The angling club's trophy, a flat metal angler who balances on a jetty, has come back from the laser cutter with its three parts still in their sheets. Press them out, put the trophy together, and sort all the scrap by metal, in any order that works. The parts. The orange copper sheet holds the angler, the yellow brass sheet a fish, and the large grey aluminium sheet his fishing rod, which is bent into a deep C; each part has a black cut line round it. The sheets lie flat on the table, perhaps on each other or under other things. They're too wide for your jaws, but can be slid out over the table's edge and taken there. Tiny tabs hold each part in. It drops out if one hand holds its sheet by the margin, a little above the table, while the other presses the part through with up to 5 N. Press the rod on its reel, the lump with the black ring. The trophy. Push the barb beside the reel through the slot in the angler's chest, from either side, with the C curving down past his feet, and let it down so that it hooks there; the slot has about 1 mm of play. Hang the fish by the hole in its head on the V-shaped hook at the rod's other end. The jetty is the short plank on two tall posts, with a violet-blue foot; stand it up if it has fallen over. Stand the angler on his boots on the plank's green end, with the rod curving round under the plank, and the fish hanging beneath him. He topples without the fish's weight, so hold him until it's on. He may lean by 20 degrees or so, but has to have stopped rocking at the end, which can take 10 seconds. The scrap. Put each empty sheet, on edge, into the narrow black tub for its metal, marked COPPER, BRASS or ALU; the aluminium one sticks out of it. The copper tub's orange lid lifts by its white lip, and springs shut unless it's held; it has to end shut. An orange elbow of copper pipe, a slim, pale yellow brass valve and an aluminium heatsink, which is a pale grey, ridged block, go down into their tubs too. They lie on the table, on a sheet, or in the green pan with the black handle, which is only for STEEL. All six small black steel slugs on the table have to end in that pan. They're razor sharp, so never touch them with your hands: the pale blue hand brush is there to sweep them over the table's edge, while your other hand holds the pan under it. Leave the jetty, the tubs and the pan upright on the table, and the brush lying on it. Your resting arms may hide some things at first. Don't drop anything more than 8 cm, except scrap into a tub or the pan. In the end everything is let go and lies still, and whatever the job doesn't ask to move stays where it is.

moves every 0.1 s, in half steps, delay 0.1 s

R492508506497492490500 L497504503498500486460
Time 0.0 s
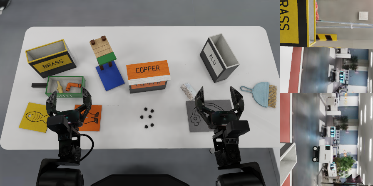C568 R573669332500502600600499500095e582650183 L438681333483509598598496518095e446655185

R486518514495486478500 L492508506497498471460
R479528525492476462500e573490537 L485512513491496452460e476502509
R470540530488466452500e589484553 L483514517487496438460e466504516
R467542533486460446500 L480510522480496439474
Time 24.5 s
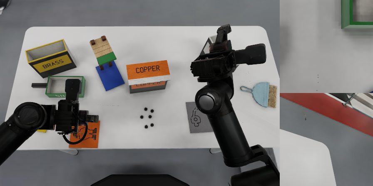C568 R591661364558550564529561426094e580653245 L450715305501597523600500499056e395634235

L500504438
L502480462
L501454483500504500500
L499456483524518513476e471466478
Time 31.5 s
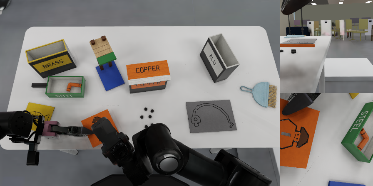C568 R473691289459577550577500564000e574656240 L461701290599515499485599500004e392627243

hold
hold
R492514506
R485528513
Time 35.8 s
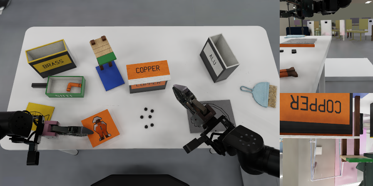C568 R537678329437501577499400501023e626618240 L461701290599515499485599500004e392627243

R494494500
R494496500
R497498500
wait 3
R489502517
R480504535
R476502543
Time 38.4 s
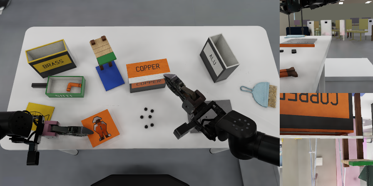C568 R528676340437512577498401513004e623618246 L461701290599515499485599500004e392627243

R500470500454498492497 L501476502
R498470504454498492497 L501452502
R498470510454498492496 L522434510488490502496
R496472511454498492496 L545430519474482503496
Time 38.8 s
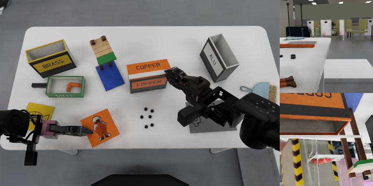C568 R528671341438541567493412547004e628608246 L462696290599517500483599498004e389624241

R496474517454500492496 L565434521466480500497
R494474518454500492496 L573450525459478501496
R495476522454500492496 L576454525454478502496
R495478525454500492496e462500558 L575456523453480500496
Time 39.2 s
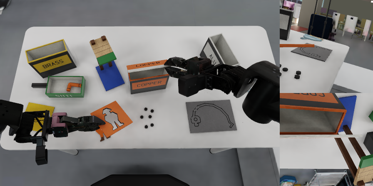C568 R528666344442566548488435575004e625603254 L476684296597521512484593468004e386620238

R495482528454500492496e452502564 L573460525450480500496
R495484528455500493496 L573462525446482501496
R495488525464500494496 L569458529447484503496
R497490521471500496496 L569456529449486504496
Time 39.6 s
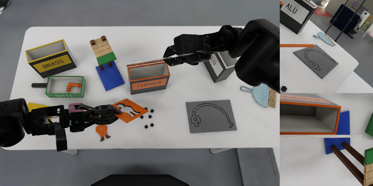C568 R527663349446581522485465592004e616603266 L491677303594529518490572432004e385619238

R498494513485500497496 L566456528449486504496
R500498506 L564454530450484506496
L563450531453480513496
L562442534458478515496e526504549
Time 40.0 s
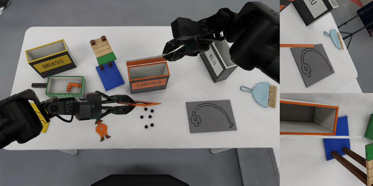C568 R527662351447584514485474595004e610601272 L503672310589543516499538407004e387618243

L560434533470478520496e536506564
L539450522490486516496
L535446526494484518496
L521468519490486516496
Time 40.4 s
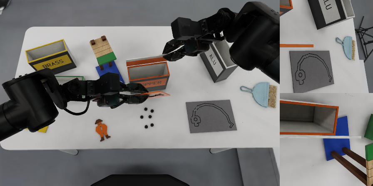C568 R527662351447584514485474595004e610601272 L512665315579559519510518402004e393618254

L531442524511490525496
L522446536519480544496
L530432545525490536496
L517442564526496528496
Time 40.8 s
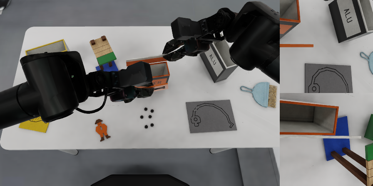C568 R527662351447584514485474595004e610601272 L517657320559575530516525405004e406616270

L495474572516496516496
L495488562505500503496
L488498539e488470505
L494494518e494482502
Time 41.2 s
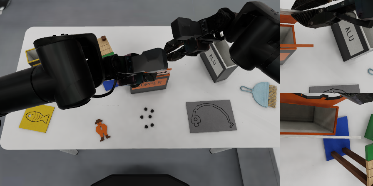C568 R527662351447584514484474595004e610601272 L517653331552577537514535407004e414609278

L500494506
L501494507
L501494507
L500494506
L500494506
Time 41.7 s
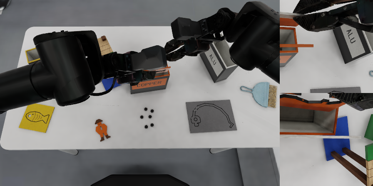C568 R527662351447584514484474595004e610601272 L517653332552577537515535407004e413607279

L500496506
L500498503
hold
hold
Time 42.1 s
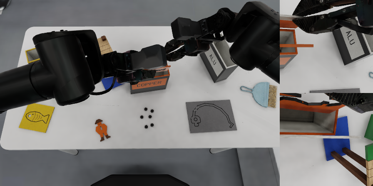C568 R527662351447584514484474595004e610601272 L517652332552577538515535408004e413607278

L497514505
L492530509
L489554512
L492566515
L493570516
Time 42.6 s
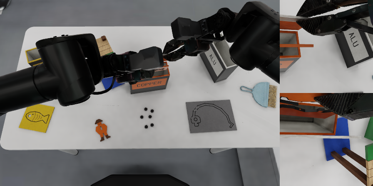C568 R527662351447584514484474595004e610601272 L516658335552576539515536408004e412609277

L494570518
L494560515
L495550510
L500528503500500500514
